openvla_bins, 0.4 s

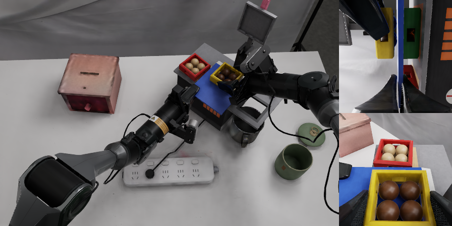R 157 -93 804, -64 -21 74, 66 -64 39, 63. L 63 -56 810, 65 -65 40, -1 51 86, 4. Camera 847, 0 -51 -86

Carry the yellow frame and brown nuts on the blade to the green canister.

128 129 128 128 129 128 208 128 128 128 128 128 128 0
